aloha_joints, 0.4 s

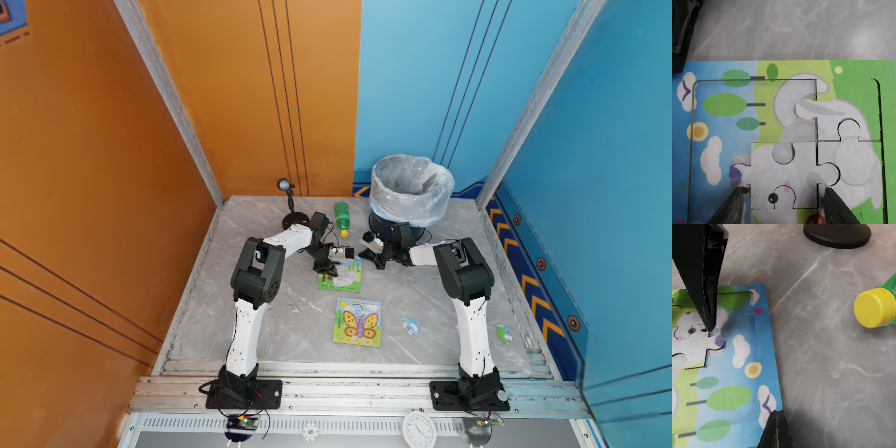R joints 17 131 75 9 -47 -38, 452 -39 17, 23 83 -50, 96 -26 1, 0. L joints -22 129 94 -47 29 73, 393 58 21, -6 -50 -87, -99 12 0, 48. Camera -122 48 897, 64 1 -77, 1 -100 -1
[-0.387, 2.247, 1.648, -0.814, 0.498, 1.266, 0.51, 0.294, 2.288, 1.312, 0.160, -0.824, -0.671, 0.00]

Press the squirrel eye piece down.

[-0.435, 2.236, 1.744, -0.943, 0.378, 1.218, 0.51, 0.296, 2.302, 1.303, 0.131, -0.795, -0.669, 0.00]
